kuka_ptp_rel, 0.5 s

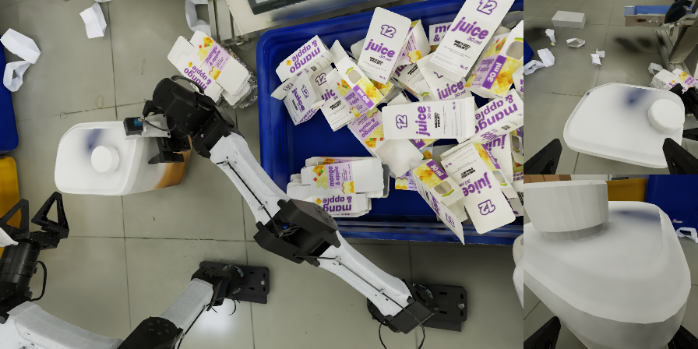R joints 45 151 137 -10 -61 -18, 355 342 184, -30 94 -19, 95 29 -5, 95. L joints 70 78 92 -62 50 39, 230 471 358, 87 14 -48, 17 -99 1, 94. Camera 301 -201 854, -3 37 -93, -1 -93 -37

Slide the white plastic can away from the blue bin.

R: PTP_REL {A1 -1.36, A2 -5.45, A3 -9.65, A4 3.77, A5 -1.10, A6 -0.80}
L: GRIP(94.1)
